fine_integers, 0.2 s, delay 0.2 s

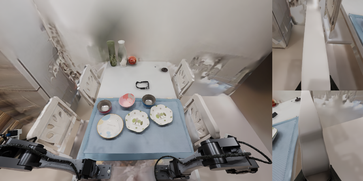R 166 -521 105, 94 -3 -34, -13 -96 -25, 32. L 151 621 131, 86 -12 -50, -3 -98 18, 29. Camera -118 -12 870, 68 0 -73, 0 -100 1
16576,-52125,10543,-24404,3781,-17168,3181,15134,62140,13064,25779,887,14671,2875

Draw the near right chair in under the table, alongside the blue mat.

16780,-52440,10538,-24420,3698,-17256,0,14371,58402,12620,25557,866,14401,0
